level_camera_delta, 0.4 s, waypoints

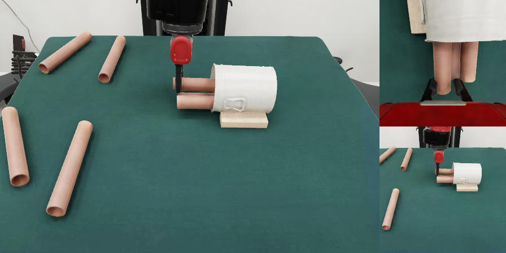R -7 361 522, 0 98 -19, -2 -19 -98, 26. Camera 404, 2 68 73, 100 -3 0

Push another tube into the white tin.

R507502500500500500488
